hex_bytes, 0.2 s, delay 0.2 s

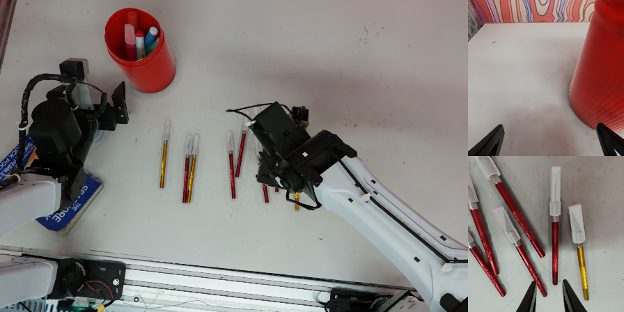R 92 697 96, -6 99 8, 98 8 -20, 26. L -272 690 270, 6 45 89, 100 1 -7, 93. Camera 746, 0 98 18, 100 0 0

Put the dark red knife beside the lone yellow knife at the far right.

8057F97FD800800800BB1800800800800800800000
